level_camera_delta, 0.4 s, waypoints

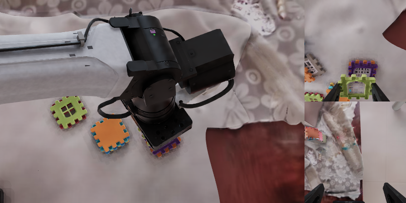R 406 402 436, -7 89 45, 99 2 12, 95. L -49 663 212, -3 100 2, 53 3 -85, 50. Camera 711, -8 93 35, 100 9 0

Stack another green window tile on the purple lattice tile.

R500500500500500500501 L507494492498502499490
